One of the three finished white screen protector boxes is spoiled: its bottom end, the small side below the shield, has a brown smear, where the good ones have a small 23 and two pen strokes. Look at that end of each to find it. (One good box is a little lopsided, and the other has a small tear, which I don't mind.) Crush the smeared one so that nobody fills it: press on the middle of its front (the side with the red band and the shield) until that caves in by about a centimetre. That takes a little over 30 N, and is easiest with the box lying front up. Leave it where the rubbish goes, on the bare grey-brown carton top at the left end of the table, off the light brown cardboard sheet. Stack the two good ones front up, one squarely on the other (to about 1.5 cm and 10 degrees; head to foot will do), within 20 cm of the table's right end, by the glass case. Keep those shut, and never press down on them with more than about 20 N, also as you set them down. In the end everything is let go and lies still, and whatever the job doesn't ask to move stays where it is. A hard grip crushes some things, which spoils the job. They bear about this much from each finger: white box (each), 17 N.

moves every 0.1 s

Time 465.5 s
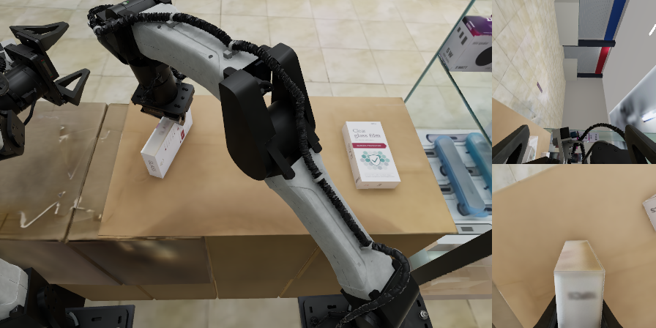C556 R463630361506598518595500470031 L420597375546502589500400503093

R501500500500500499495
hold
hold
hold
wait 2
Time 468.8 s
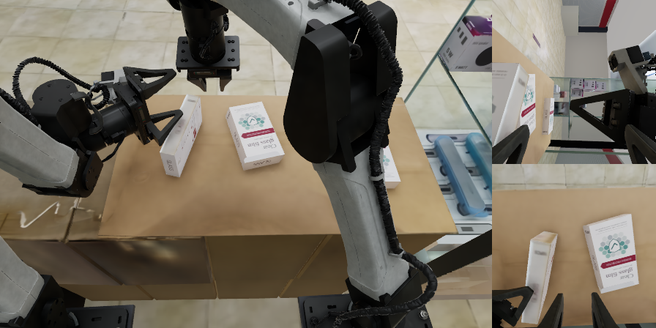C556 R484608363503599517600497502028 L468606356577502564501400502093

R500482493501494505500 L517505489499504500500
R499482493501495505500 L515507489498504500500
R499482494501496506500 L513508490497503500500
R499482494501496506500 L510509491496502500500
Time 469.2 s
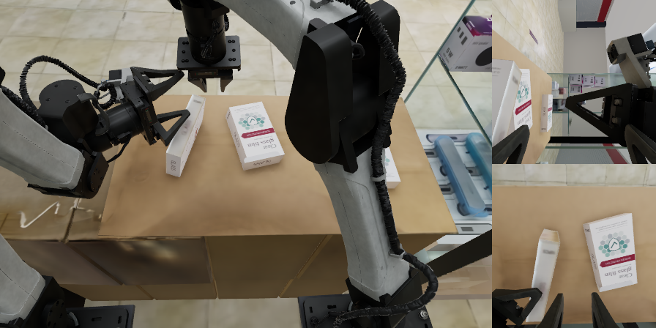C556 R485607362502599516600497504028 L472605355579500561501400499093

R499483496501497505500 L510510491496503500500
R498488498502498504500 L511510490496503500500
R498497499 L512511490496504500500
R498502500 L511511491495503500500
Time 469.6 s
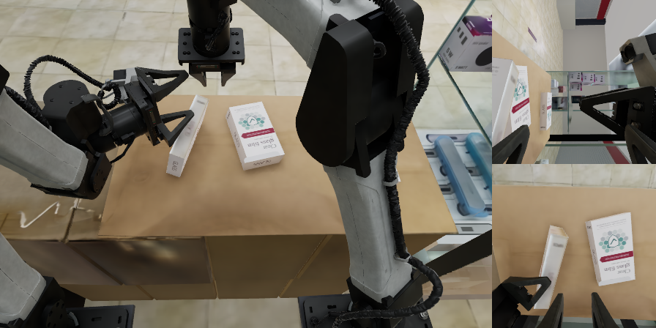C556 R485603361498598518600501507028 L474604354580499560500400498093

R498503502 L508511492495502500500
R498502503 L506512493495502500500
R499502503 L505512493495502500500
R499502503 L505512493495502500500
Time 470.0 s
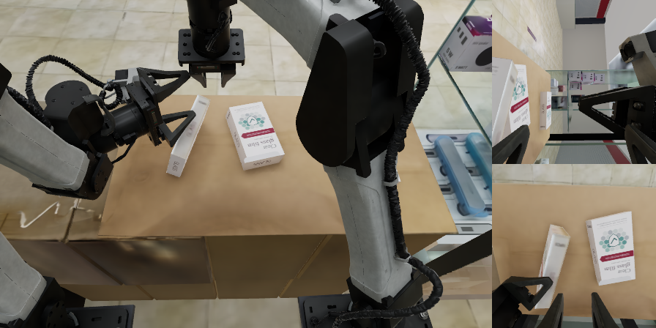C556 R485603360498599517600501507028 L475604354581499559500400498093

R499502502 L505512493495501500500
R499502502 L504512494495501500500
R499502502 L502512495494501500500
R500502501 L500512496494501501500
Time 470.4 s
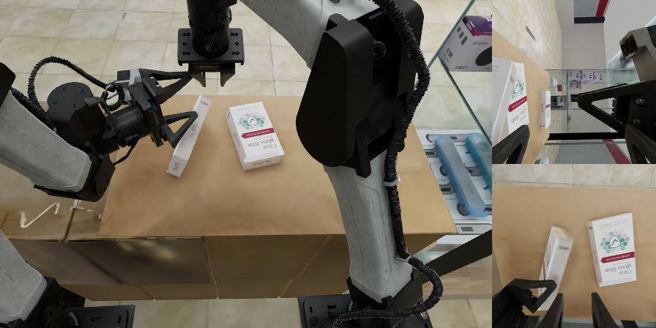C556 R484603361497598518600502507028 L476604353581498559500400497093

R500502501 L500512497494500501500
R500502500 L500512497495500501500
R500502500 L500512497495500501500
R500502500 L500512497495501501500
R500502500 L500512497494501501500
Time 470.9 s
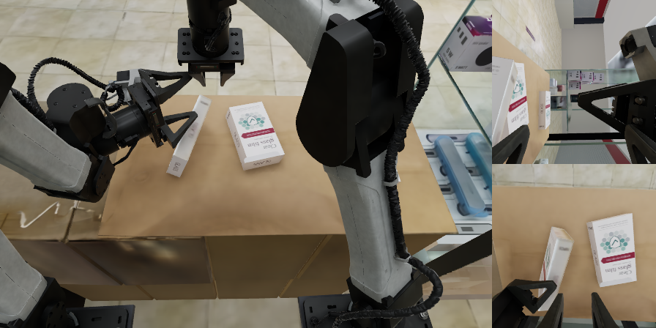C556 R484603361497598518600502507028 L475604353581498559499400497093

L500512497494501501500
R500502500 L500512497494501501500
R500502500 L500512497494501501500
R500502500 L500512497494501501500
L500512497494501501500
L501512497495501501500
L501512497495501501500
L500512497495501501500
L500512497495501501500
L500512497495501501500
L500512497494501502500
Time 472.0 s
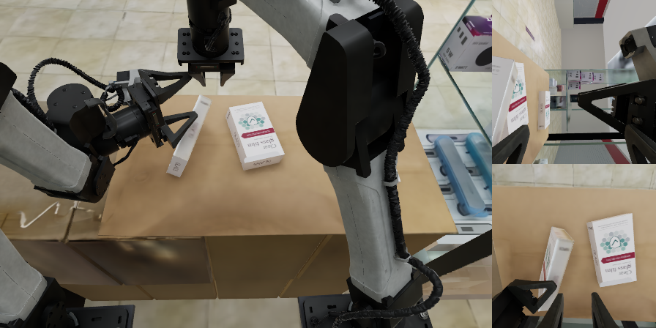C556 R484603361497598518600502507028 L475604353581498559499400498093

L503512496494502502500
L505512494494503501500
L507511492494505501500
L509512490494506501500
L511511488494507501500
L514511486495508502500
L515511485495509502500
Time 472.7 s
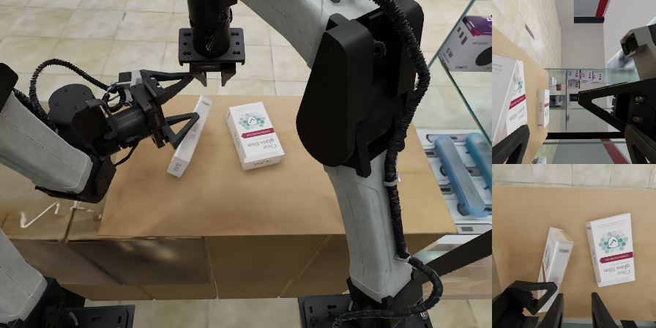C556 R485603361498598518600501506027 L476604352581498558498400499093

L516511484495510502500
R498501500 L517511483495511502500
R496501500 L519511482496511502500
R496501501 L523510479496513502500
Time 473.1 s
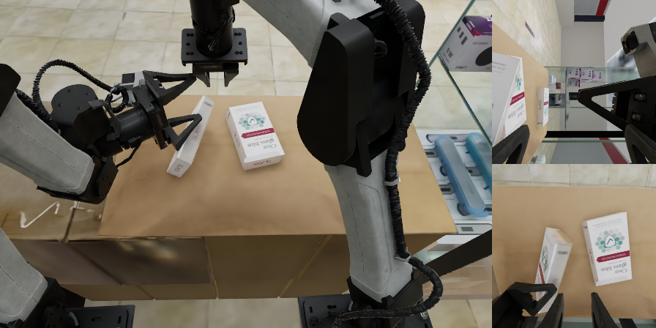C556 R486603361499599517600500506027 L477604352582498558498400500093

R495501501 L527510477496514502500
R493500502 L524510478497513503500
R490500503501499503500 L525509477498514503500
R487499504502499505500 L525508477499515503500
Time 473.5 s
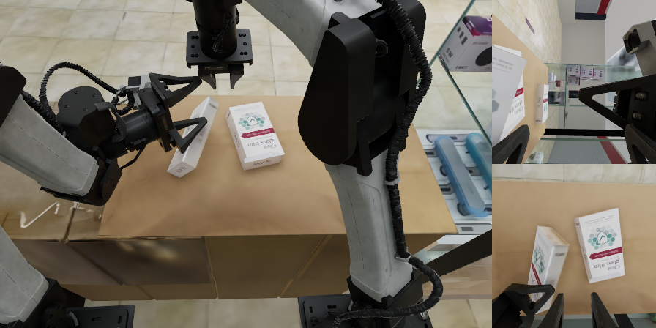C556 R489604360504599515600495505027 L480605351583499556497400502093

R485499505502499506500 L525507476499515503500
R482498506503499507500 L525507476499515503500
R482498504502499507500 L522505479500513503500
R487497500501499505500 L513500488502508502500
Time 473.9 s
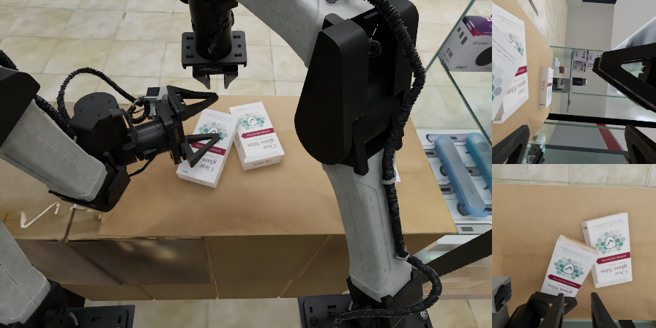C556 R486605361500599516600499507027 L487609344589503546499400508093

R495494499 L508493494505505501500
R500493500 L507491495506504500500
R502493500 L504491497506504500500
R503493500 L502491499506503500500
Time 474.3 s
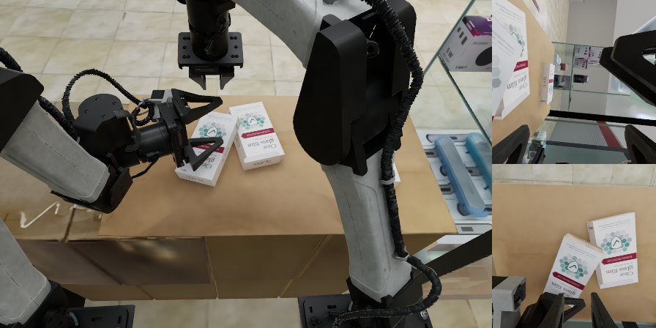C556 R484605361498599516600501507027 L488610343590504544500400509093

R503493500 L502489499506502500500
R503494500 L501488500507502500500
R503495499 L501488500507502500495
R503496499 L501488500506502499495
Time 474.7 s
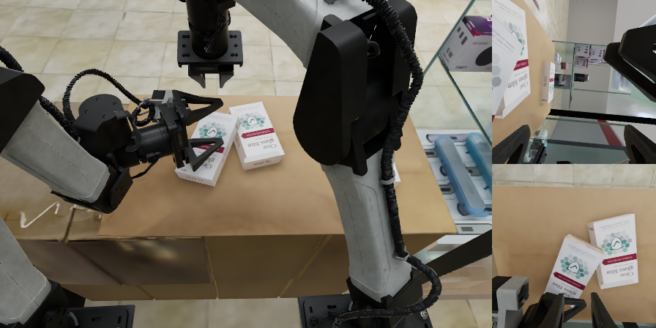C556 R484605361497599517600502507027 L489610342590504543501400508091

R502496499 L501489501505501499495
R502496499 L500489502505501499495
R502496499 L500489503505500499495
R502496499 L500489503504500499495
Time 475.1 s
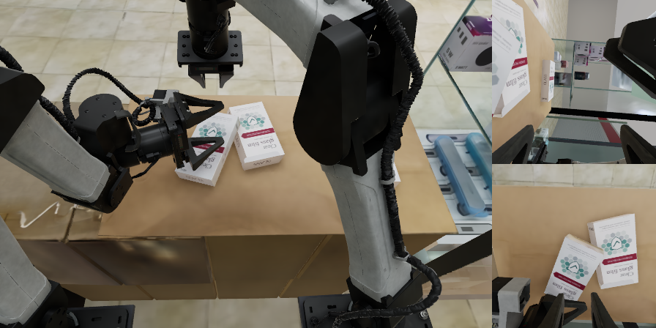C556 R484605361497599517600502507027 L489609342591504541501400507084

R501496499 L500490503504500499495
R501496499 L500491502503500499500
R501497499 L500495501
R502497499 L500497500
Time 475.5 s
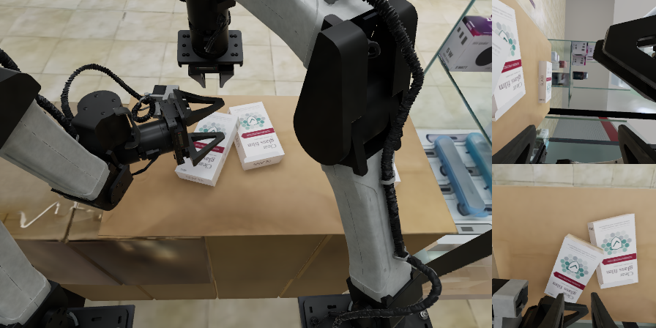C556 R484605361497599517600502507027 L489608342591502541500400505080

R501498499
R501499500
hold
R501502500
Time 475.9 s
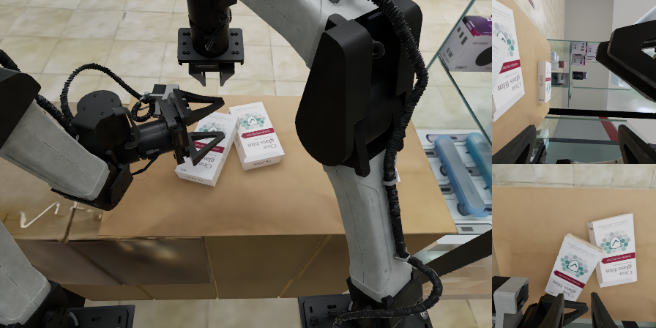C556 R484603361497598517600502507027 L489607342591502541500400504080

R500502501
R500502501
R500502501
R500502501
hold
hold
R500502500
R500502500
R500502500
R501502501
R500502500
R500502500
R500502500
R501502501
R501502501
hold
R500502500
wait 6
R505502503500502499540 L500500500500499500514
R511502506500503499540 L500500500500499500514
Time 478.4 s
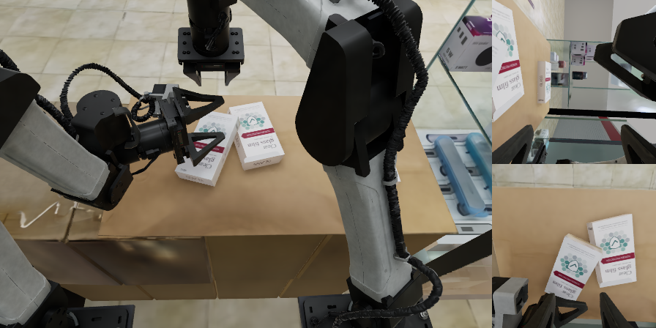C556 R484603361497598518600502507055 L489607342591502541500400503089

R524502513500507499540 L499501501501500503508
R535502520500510500528 L498503502501500506500
R533502518499509500520 L498505502501500507500
R534502516500509500506 L498511503501501512500
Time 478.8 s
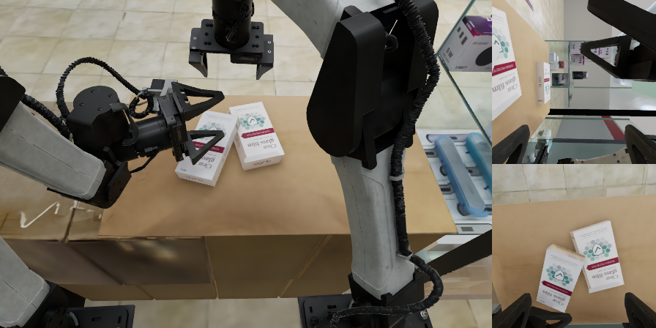C556 R494603367499598518600502496092 L489605342591502541503400500093

R534503514500507500500 L497516504502501518500
R529503511500505500500 L496517504501501518500
R532502507504500502500 L495520503502502522500
R535501505507496504500 L494527504501502526500
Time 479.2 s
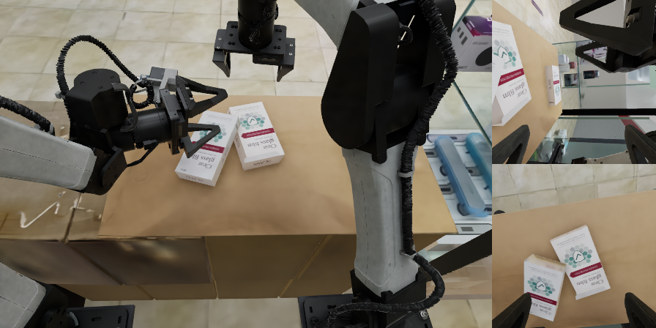C556 R505608369503599514599499490093 L489604343590513541517402493093

R536501499511488506500 L493530504501502530500
R532494501516483510500 L491530503502501531500
R527493501519479512500 L490532501502501533500
R522494503520476513500 L490535499501501534500
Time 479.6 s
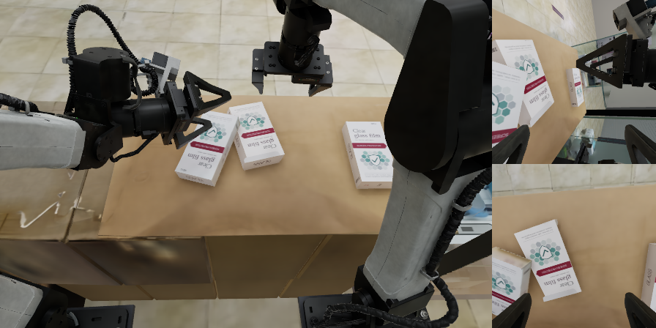C556 R521611364498598520600502499093 L487607346585532542541410485093

R519496505520476512500 L490534499502501534500
R517498505519475512500 L491531497502502534500
R510496506517478511500 L489529497503502534500
R503492507515481509500 L488526498503503534500
